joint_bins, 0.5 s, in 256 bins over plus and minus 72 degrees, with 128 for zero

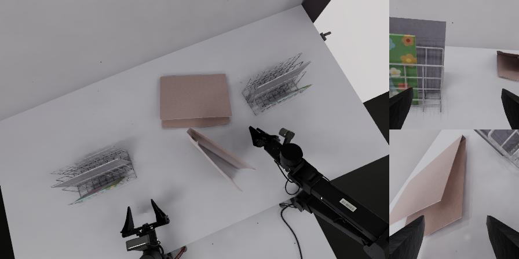R joints 16 59 26 10 5 56, 332 -221 105, 91 17 -39, -20 -63 -75, 60. L joints -1 2 0 0 4 -4, 240 285 117, 99 -10 -2, -10 -99 8, 88. Camera 253 68 922, 21 -8 -97, -39 -92 0

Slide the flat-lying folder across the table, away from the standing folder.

131 168 140 162 117 184 131 128 128 128 128 128 128 255
